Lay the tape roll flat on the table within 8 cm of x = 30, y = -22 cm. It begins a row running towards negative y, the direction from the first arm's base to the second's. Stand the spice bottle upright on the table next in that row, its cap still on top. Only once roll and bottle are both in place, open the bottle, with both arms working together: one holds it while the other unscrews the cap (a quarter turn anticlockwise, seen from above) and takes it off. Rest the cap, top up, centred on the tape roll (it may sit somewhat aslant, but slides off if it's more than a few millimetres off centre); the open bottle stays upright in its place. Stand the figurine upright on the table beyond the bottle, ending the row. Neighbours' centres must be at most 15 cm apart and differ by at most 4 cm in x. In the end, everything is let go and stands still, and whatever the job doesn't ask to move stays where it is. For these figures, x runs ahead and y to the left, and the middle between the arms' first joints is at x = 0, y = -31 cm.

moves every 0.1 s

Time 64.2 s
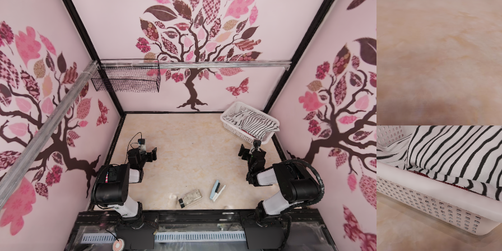C551 R600703374522529593597501476093 L442708375512542590599493491094

L496496493497498500500
L493493486494496500500
L484495460481491501500
L477501437468486501500
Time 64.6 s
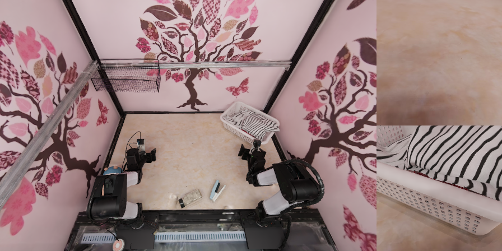C551 R600703374522529593597501476093 L440704370508548588600493495094

L471507413456481500500
L470513398448478499500
L473507392447477496500
L475497386449475494500
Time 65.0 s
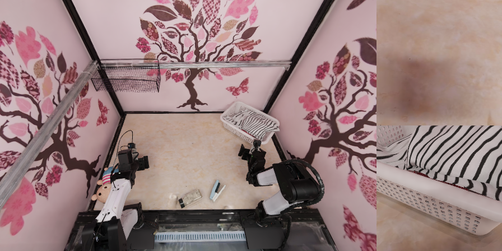C551 R600703374522529593597501476093 L431700348493574566599495516094

L479490389454475492500
L484488394460475490500
L482491413470473489500
L478489431479471491500
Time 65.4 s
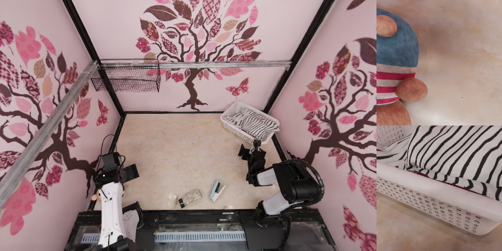C551 R600703374522529593597501476093 L423695325485591540591497541094

L484492434481469489500
L491495432481469487500
L500501429481467484500
L507502431483466482500
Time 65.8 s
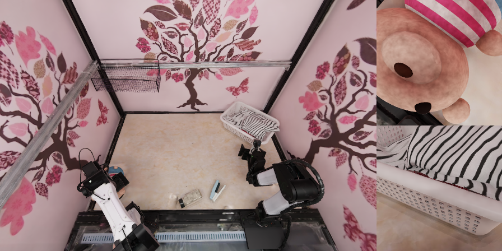C551 R600703374522529593597501476093 L415694304485597516565497576094

L511502438487465483500
L512500444489464484500
L513500450493464486500
L513500455495463488500
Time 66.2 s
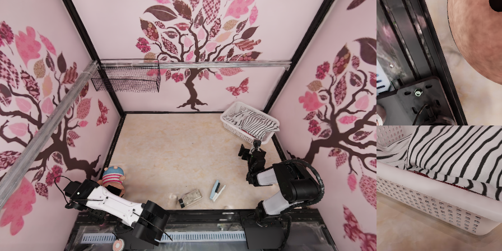C551 R600703374522529593597501476093 L414695286494600504524498597094

L512500458497463490500
L512501461498464491500
L512501462500464491500
L512502463501464491500
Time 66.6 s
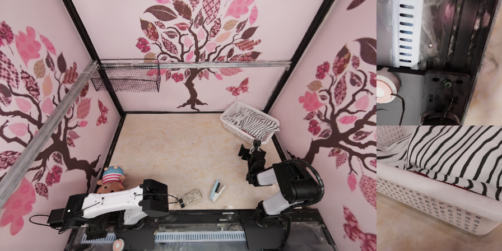C551 R600703374522529593597501476093 L415696272498600501478499597094

L514502464503463491489
L514502464504464491489
L516501464506463490494
L517500464507463490500
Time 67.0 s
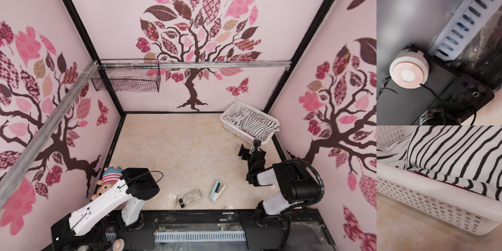C551 R600703374522529593597501476093 L419698259506600507436498577084

L517499469507468491500
L516499474507472492500
L513496484505481494500
L510495490505487495500
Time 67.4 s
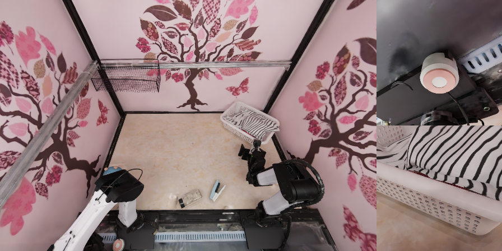C551 R600703374522529593597501476093 L422700250509598516417499555084

L507495498504493496500
L506494502503496497500
L506494505503498497500
L506494505503498498500
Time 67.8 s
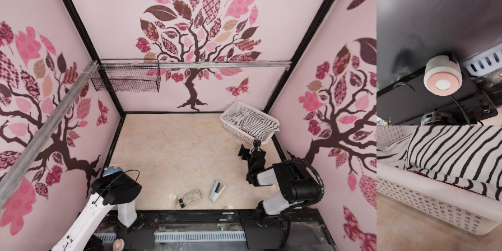C551 R600703374522529593597501476093 L423700248510598517415499553084

L506494505503498498500
L506494505503498498500
L505494506503499497500
L504496506503500498500
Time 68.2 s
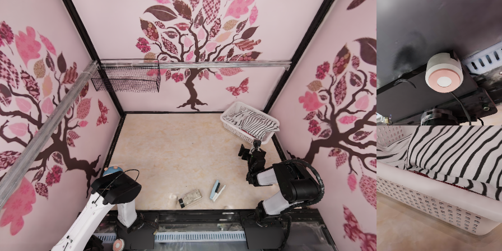C551 R600703374522529593597501476093 L423699248510598518414499552084

L504498505
L502499503
hold
hold
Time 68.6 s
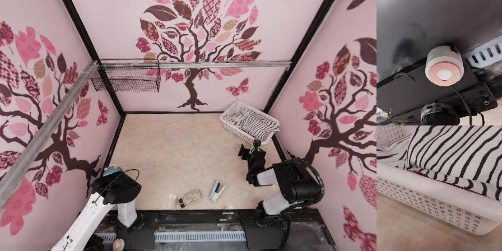C551 R600703374522529593597501476093 L424699250511597520414500552084

hold
hold
L493510493491502505500
L486520488484504510500
L490533494485505509500
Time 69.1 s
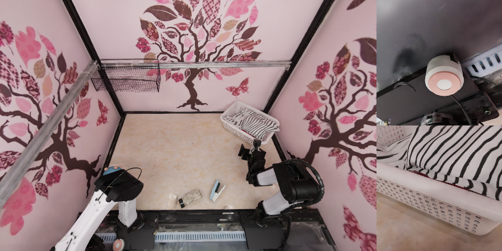C551 R600703374522529593597501476093 L423701249507599513415500553084

L495540501490504506500
L498539502494503503500
L498536501496502502500
L496530498496501503500
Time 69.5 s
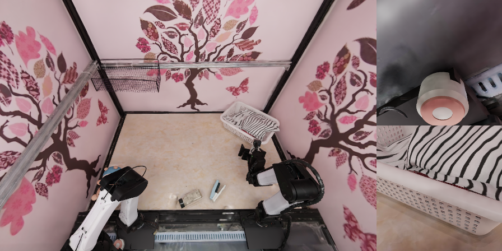C551 R600703374522529593597501476093 L424713251507599510416500555084

L496527497496501503500
L499523501498501501500
L502521506501501500500
L502515505501501500486
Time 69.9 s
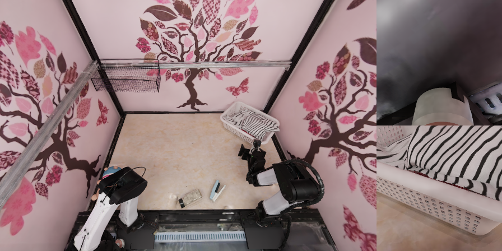C551 R600703374522529593597501476093 L425718252507599510416500555080

L501510503500501500486
L499507501499501501492
L499506502
L500506502
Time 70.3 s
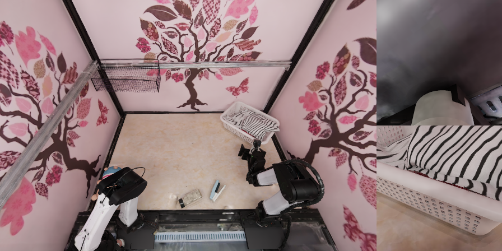C551 R600703374522529593597501476093 L425719252507599510416500555070

L500506502
L500505502
L499503500
hold
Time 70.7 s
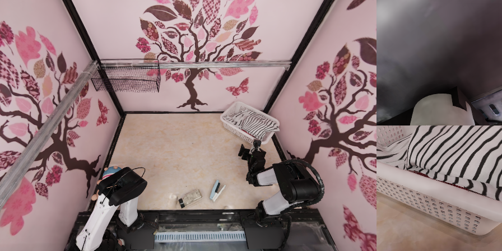C551 R600703374522529593597501476093 L425720253507599510417500555070

hold
hold
hold
hold
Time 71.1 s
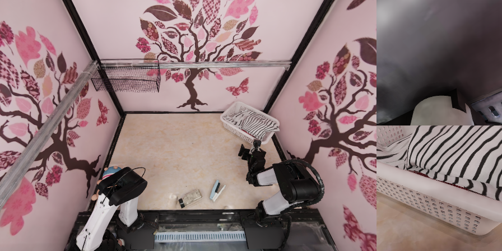C551 R600703374522529593597501476093 L425720253506599509417500555070

L500500501501500500460
L500499501501500500460
L500499501501500500460
L500500501501500499460
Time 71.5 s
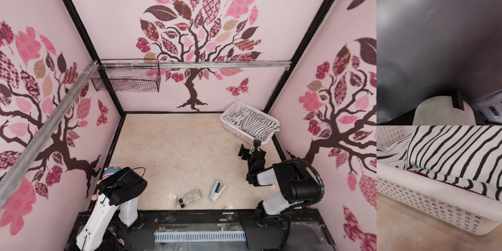C551 R600703374522529593597501476093 L425720253506599509417500555047

L500499501501500499460
L500499501500500499460
hold
hold
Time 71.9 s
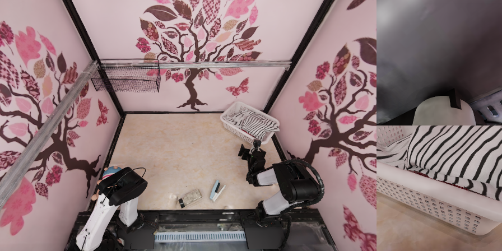C551 R600703374522529593597501476093 L425720253507599509417500556047

hold
hold
hold
hold
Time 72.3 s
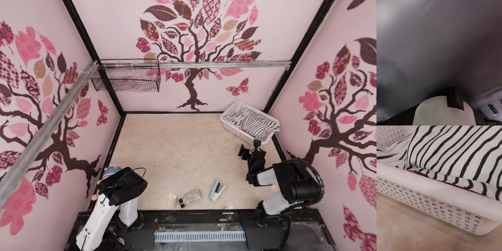C551 R600703374522529593597501476093 L425720253507599510417500556047

hold
L499492498
L499484497
L497466496
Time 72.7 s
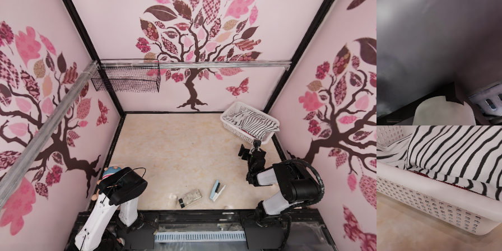C551 R600703374522529593597501476093 L425718253507599510417500555047

L496452495499501501490
L495451506499510502490
L495457518499517502490
L494471535500529502490
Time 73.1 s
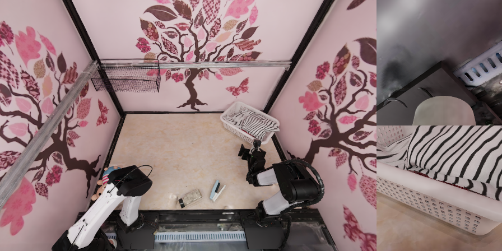C551 R600703374522529593597501476093 L421704253504600505423500564047

L493478541499536502490
L493483542498540504490
L494485540498541505490
L496487538499541505490
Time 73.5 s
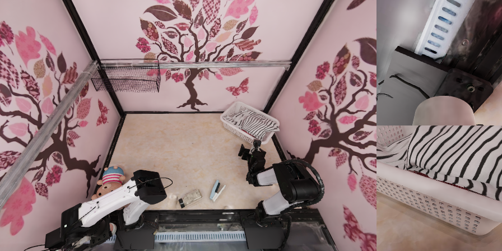C551 R600703374522529593597501476093 L418699267502600501460500592047

L497489537499541505490
L497491536500541505490
L495492536500540505490
L495493536501539505490
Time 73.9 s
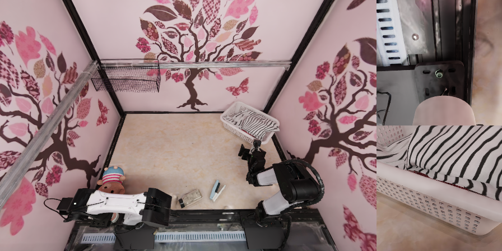C551 R600703374522529593597501476093 L418697280499600499510501600047

L494494538501538505490
L497495540502538504490
L498496544502539503490
L502497548503538502490
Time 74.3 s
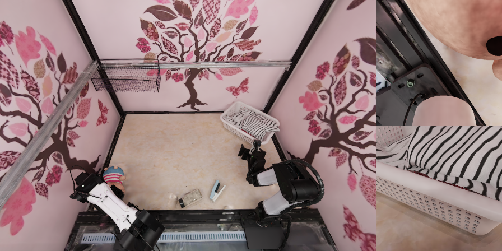C551 R600703374522529593597501476093 L421696292500600498555501583047

L504497551503538502490
L512499555504538502490
L518499557504538502490
L528501560504539501490
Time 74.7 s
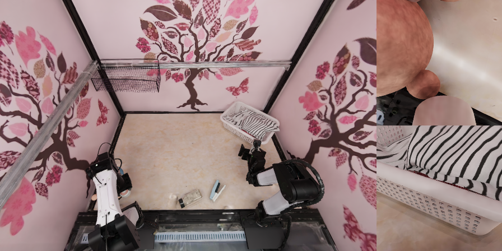C551 R600703374522529593597501476093 L427697307501600495588502548047

L535502562504539501490
L543504562504538500490
L549504561503537499490
L554505559502534499490
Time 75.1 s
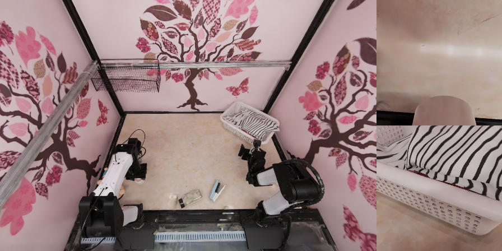C551 R600703374522529593597501476093 L442699324498600491600502504047

L557506557501532499490
L559508554500529499490
L561508551499528499490
L563510554501526498490
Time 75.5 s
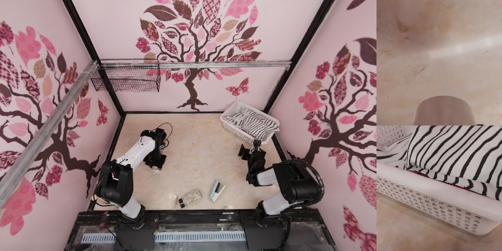C551 R600703374522529593597501476093 L460702338495599488597502475047

L565511557503525497490
L554518551506518496490
L543525545507513496490
L522531523504507497490
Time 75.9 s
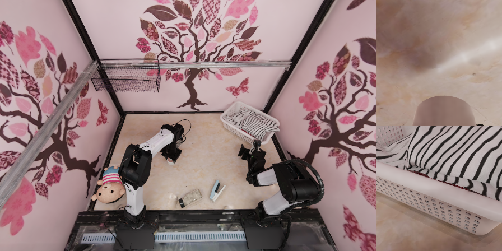C551 R600703374522529593597501476093 L480710354494599491589501454047

L508534511501504499490
L502528503
L499525499499502499490
L499520499499502499490
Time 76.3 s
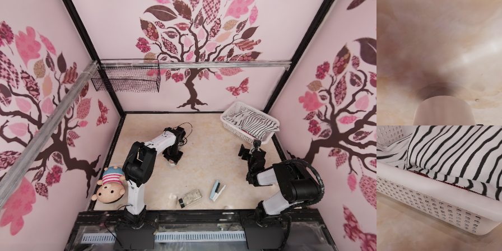C551 R600703374522529593597501476093 L481717354494599490589501454047

L499516499499502499490
L499511499
L499509499
L500507500
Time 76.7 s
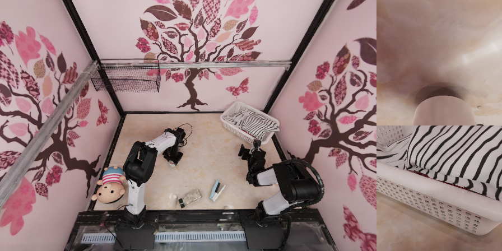C551 R600703374522529593597501476093 L481719354494599490588501453047

L499507499
L499507499
L499507499
L499505499
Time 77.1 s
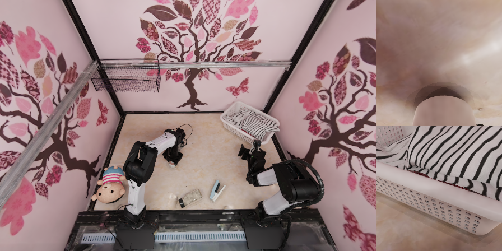C551 R600703374522529593597501476093 L480720354493599490588501452047

L500503500
hold
hold
hold
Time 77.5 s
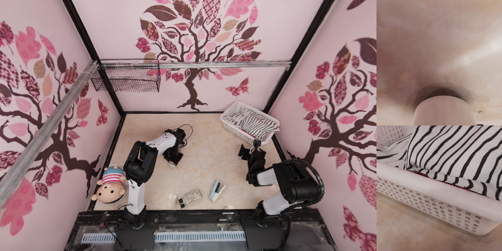C551 R600703374522529593597501476093 L481721354494599490587500451047

hold
hold
R496494497498497498500 L499500500499500501514
R491487493496493496500 L499500500500500501507
R478486478483483491500 L499500500500500501536
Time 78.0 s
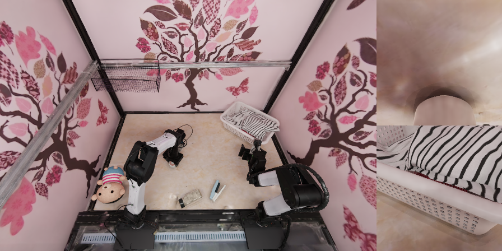C551 R599700373521530593598499478093 L481721354494599489587500451062

R467491464470473485500 L499498500500500500527
R456498451462467480500 L499495501500500500516
R452508442457464477500 L500492501
R447522433455463475500 L499482499499502500500
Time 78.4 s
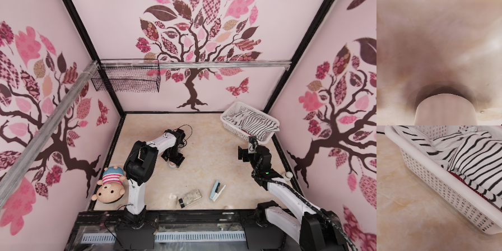C551 R586688363502546589598482508093 L480721353493599488587500451083

R448524428457464474500 L499471498499505500500
R445519431464464475500 L498450496502512497500
R447513436469465477500 L496432494504519495500
R449510441474465477490 L490419496507523492486
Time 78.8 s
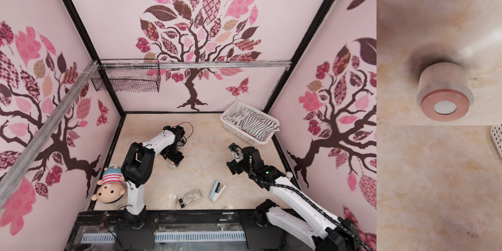C551 R564689345481572567579471554091 L479710353494599488581499442080

R451508445477466477490 L486414501509523490486
R453510446479465476494 L482426505510518491492
R454510447481464475500 L481439506509513492500
R457511448482463475500 L487456505508508494500
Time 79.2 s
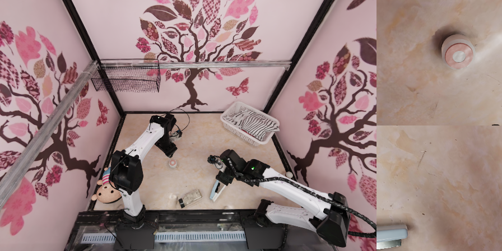C551 R547690332476586545550471582084 L474691356501600498573498431070

R458512448482462474500 L492466506508505495500
R461513448482462474500 L498475503507504496500
R463513447481461473500 L502480502506503497500
R464513448482462473500 L503482502506502497500
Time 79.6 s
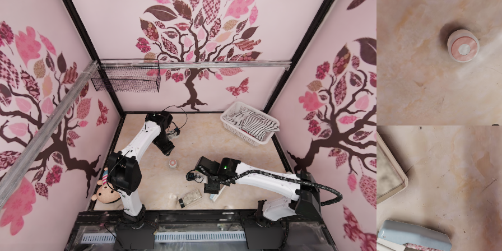C551 R526694316486597521501479598084 L471687357502600499570498429070

R465512449482463474500 L504483503506501497500
R467511456485468478500 L504483503506501497500
R470509463487473481500 L504483503506501497500
R480506473491482486500 L504485503505501497500
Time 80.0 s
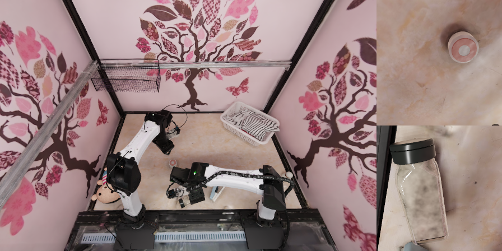C551 R508698306497600508468491594084 L472684357504600502570499429070

R489505480493488489500 L503490501503500498500
R504503486494493491500 L502497500
R510501490495496491500
R513501491496497492500 L501502500
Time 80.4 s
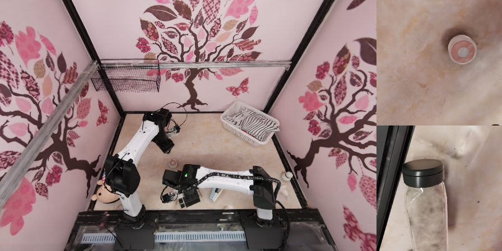C551 R504698304499600507462493592084 L472682357505600504570500428070

R513502492496497492500
R513503492496498493500
R513503492496498493500
R511502492496498494500
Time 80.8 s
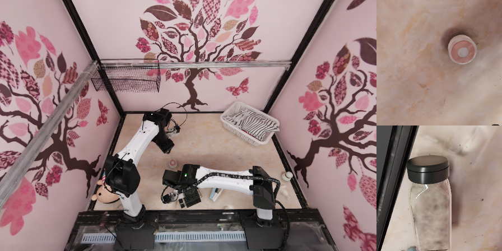C551 R506698303501600505461496592084 L472682357505600504570500428070

R509502494497499495500
R505501496498499497500
R502499498
R500499500
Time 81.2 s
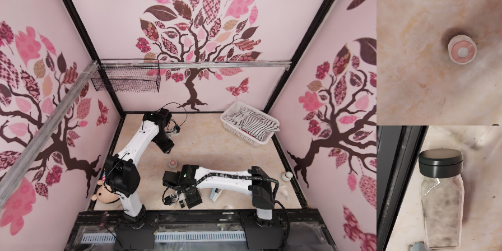C551 R508699301505600503460500592084 L472682357505600504570500428070

hold
hold
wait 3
R492510505502498504500
R485519510503495509500
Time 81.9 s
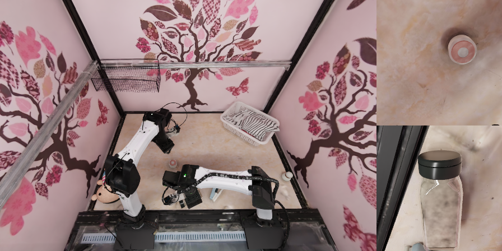C551 R506699302503600503459499591084 L472682357505600504570500429070

R491534510502496507500
R501544509501498503500
R504541507501500501500
R503537506501500501500
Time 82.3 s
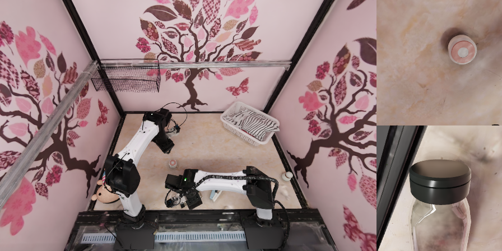C551 R507711302503600503456498590084 L472682357505600504570500429070

R501532505
R501530504501501501500
R504525504501501499500
R508522503500501497500
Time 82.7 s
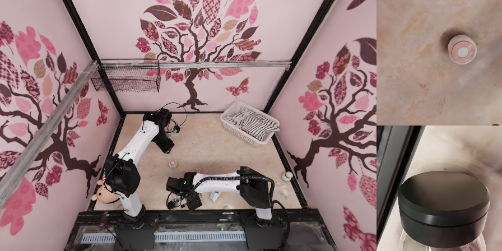C551 R508719302503600503455499589084 L472682357505600504570499429070

R508516503500501498485
R508510503500501498485
R506507504501501499492
R505506503
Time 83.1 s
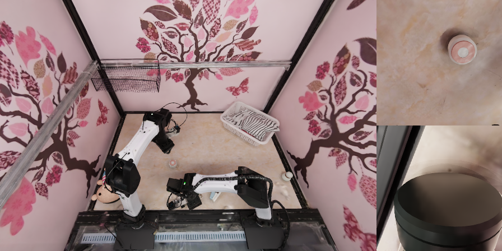C551 R509720302504600503455499589069 L472682357505600504570499429070

R505506503
R506506503
R505504503
R503502503
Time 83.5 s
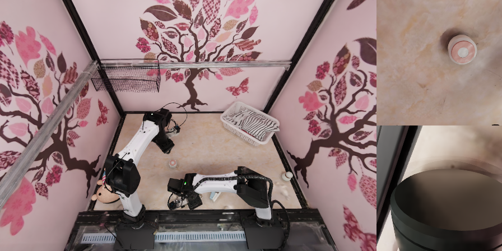C551 R510722302505600503456500590069 L472682357505600504570499429070

R501501502
hold
hold
hold
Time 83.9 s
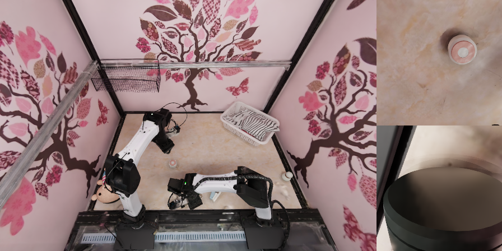C551 R510722303505600503456499590069 L472682357505600504570499429070

hold
hold
R500499500500500500460
R500500500500501500460
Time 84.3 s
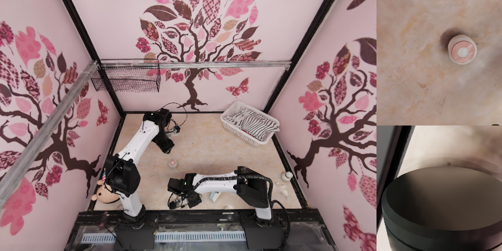C551 R510722303505600504456499590051 L472682357505600504570499429070

R500500500500500500460
R500500499499500500460
R501500499499500500460
R500500499499500500460
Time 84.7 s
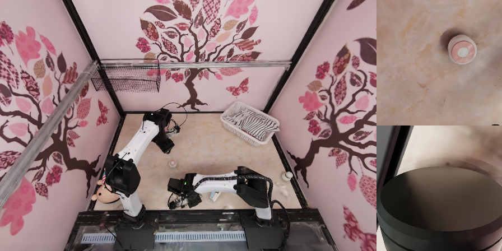C551 R510722303505600504456499590048 L472682357505600504570499429070

R500500499
R500500499
R500500500
R500500499
R500493500502503503490
R500486500506507506490
R497469505515516515490
R494452511524524523490
R482438525532529533490
